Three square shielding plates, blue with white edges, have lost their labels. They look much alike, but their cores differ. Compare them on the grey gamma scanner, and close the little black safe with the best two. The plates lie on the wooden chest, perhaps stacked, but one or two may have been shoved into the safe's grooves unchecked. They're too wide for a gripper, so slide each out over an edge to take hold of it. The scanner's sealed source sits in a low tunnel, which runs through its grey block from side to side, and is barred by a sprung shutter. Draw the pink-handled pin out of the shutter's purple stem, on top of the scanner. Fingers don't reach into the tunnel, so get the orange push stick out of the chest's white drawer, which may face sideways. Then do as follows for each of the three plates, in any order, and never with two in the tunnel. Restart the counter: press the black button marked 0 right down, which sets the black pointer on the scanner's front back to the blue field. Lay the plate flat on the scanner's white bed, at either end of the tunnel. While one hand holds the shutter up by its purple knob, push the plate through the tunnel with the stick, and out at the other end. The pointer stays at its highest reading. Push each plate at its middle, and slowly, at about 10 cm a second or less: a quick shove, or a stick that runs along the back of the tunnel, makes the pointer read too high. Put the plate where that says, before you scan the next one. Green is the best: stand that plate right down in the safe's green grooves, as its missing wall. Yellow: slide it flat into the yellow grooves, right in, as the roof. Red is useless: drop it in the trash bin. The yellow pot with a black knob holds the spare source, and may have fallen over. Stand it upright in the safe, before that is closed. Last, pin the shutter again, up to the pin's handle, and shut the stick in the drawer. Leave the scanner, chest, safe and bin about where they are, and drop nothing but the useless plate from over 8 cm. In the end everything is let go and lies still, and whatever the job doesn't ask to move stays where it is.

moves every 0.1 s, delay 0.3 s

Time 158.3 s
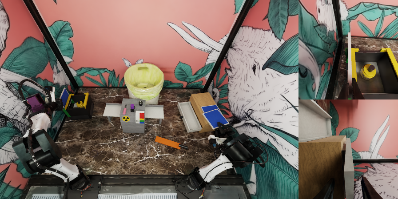C550 R614687359465501594503400502044 L363674393491550586600501510006

L498519499497500499496
L498520499497500499496
L498522499497500499496
L498523499497500499496
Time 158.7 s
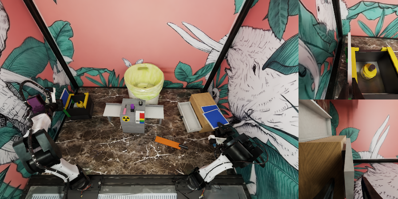C550 R614687359465501594503400502044 L363675393491550586600501510006

L498522499497500499496
L498522499497500499496
L498523499
L498522499
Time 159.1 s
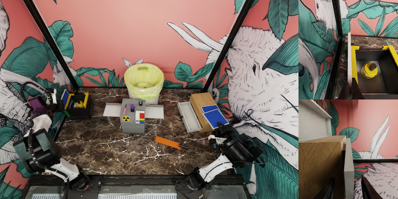C550 R614687359465501594503400502044 L363677393491550586600501510006

L498522499498500499496
L499522498
L499522498
L499517498
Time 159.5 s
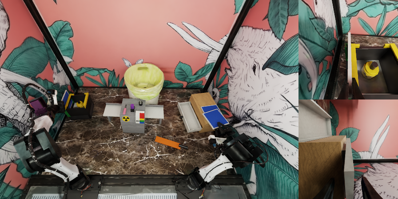C550 R614687359465501594503400502044 L363679393491549586600501510006

L499513498
L499512499
L499512498
L499511498
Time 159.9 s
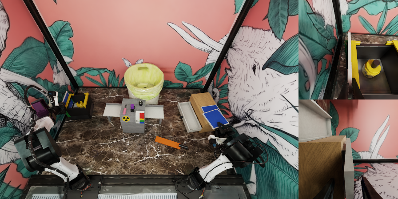C550 R614687359465501594503400502044 L363682393491549587600501510006

L499511499
L500510499
L500509499
L499508499
L500507498
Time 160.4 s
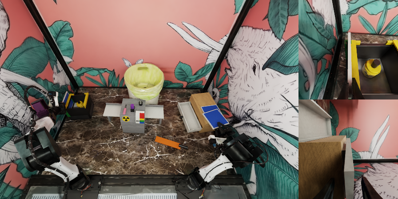C550 R614687359465501594503400502044 L363683393491549587600501509006

L500507499
L500506499
R500500501500500500460 L499506499499499499525
R500500501500500500460 L499505499499499499525
R500500500500500500478 L499500500500499500518
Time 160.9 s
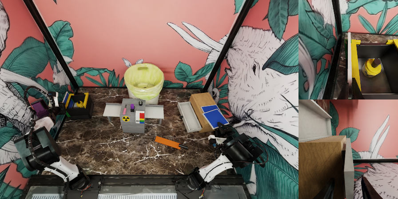C550 R614687359465501594503400502044 L362683393492549587600500509006

R500502500499500502492 L500496501
R500502500499500502492 L500497500
R500502500499500502492 L500497500
R500502500 L500497500
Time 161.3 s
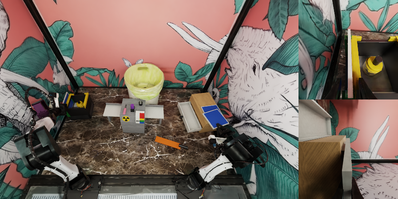C550 R614687359466500594501400501009 L362686392492551586600500510029

L501498500
R500502500 L503499497499500499500
L504500494498501498500
R500503500498500504492 L504489486499501500500
R499505500496500507492 L504478478499500501500
R502491499497501506492 L513468475500501505500
R505478499497503505492 L522458478503503509500
R502473502499505503492 L531452486507505513500
R499471506500506499492 L536449494509507515500
R498475509502507497492 L531453499510506516500
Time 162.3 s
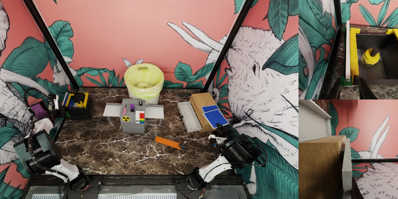C550 R614685359466501594507400504009 L366685384492558581599499511029

R490480513501507497492 L529455501510506516500
R482483517502507496492 L528455501511505516500
R478483518502507496492 L530453501512505516500
R476482519503508494492 L530451501513505516500
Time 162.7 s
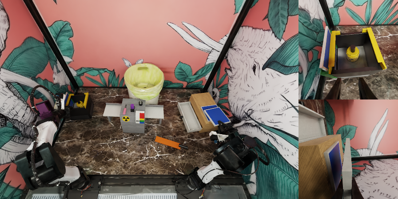C550 R612679360471502596509401505009 L380677382494557582600508501029

R477482520503509494492 L530450501513505516500
R477482520503509494492 L529451501513504516500
R477481519504510493492 L530451501513504515471
R477481518504510493492 L530449501513504515471
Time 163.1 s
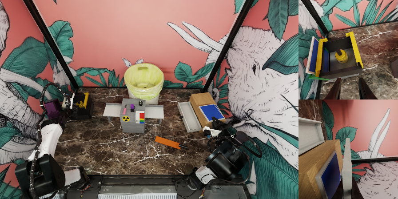C550 R602676366473504596510401507009 L393671381496555583598519493029

R477481517505510493492 L529448501514504514490
R478480515505510493492 L528444502515504514500
R479480513506511494492 L529438503517504514500
R479479511507511494492 L529435504518504513500
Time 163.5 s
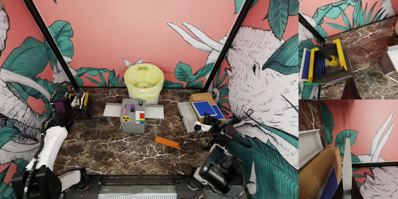C550 R590674372477506597509401508009 L407668379498555583594530483000

R479478509508511494492 L530435503518504512500
R480477507508511494492 L530437502517503510500
R480475506509511494492 L531438502517503510500
R491475504510510495492 L517445503516501506500
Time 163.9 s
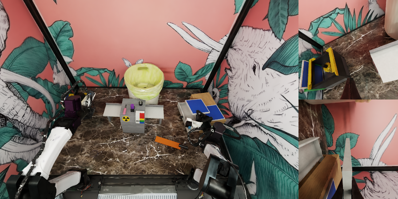C550 R579674375481508598507401510009 L420661379499553585587542475000

R492476503510510496492 L517449504514501505500
R489475502511510496492 L521452504513502505500
R481472501512509496492 L533450504512504505500
R477470499513509497492 L539453504511506504500
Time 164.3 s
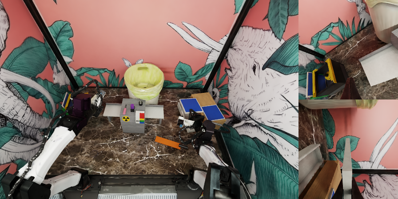C550 R571674376488511599505401511009 L431654377500550587580552470000

R479470498513511498492 L537457505509505503500
R483470498513511498492 L533462505508504502500
R483470497513511499492 L533469506506503501500
R483470497514512501492 L535474507503503500500
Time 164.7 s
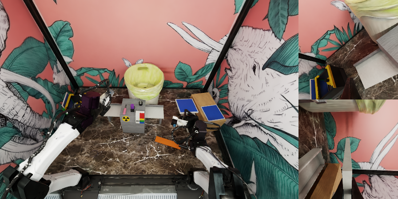C550 R560674376490511599503401511009 L446650377505551586572558462000

R482470496514511501492 L534476508503503499500
R481472495514511503492 L534481509500502497500
R481472494514511504492 L534485510498502496500
R480472493515510505492 L534487511497501495500
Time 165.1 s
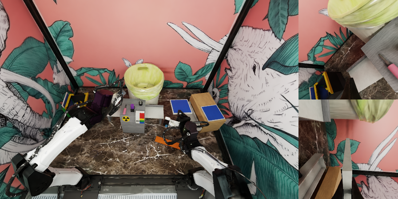C550 R550675374495511599500401511009 L458651377507557582563561452000

R478473492514510506492 L535491512496501495500
R476474492514510507492 L536495511495501494500
R476473492514509508492 L536495512495501494500
R474474493514508509492 L537496513495501493500
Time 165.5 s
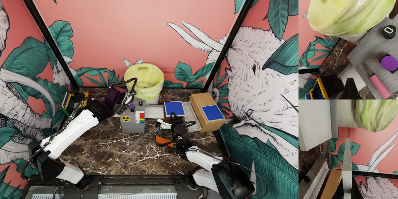C550 R541678371498511599497401511009 L468655379507566575559558444000

R472471494514507510492 L538495515495501492500
R469471495514506511492 L537494515496501492500
R470472495513505512492 L537494515497501491500
R474474497512505512492 L538498512496502491500
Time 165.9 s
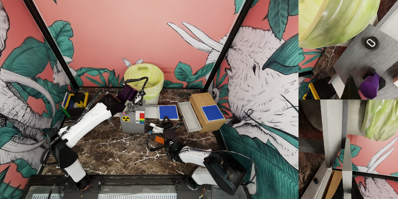C550 R529683367500511599492401511009 L479661382505575566555553435000

R479475498511505512492 L538501509495503491500
R482475499511505513492 L534502507495503492500
R489474500511504513492 L521494506499501492500
R492477502510504512492 L512484507503499491500
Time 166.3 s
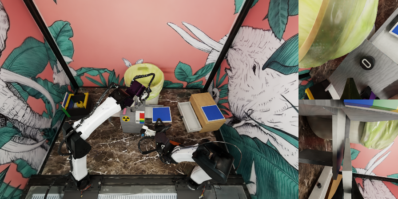C550 R520684365500509600491401509009 L487664385507579561554548431000

R495479504509503512492 L510480507505499490500
R493482504509503511492 L510480507505499490500
R492482504509502511492 L510480507505499490500
R491483503508502511492 L510480507505499491500
